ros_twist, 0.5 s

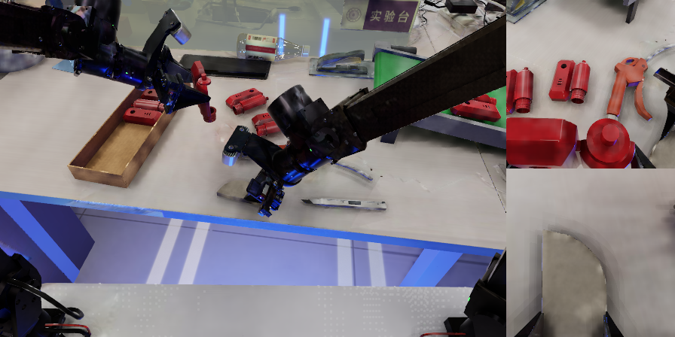R 250 1 16, 19 55 -81, 95 -31 1, 39. L 366 101 162, 33 -78 -53, -92 -39 0, 68. Camera -143 -15 491, 69 3 -73, 2 -100 -2

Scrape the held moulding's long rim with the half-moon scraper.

right_twist: {linear: {x: 0.001, y: -0.001, z: 0.001}, angular: {x: 0.01, y: -0.01, z: 0.00}}
right_gripper: {position: 0.066}
left_twist: {linear: {x: 0.000, y: 0.000, z: 0.000}, angular: {x: 0.00, y: 0.00, z: 0.00}}
left_gripper: {position: 0.028}
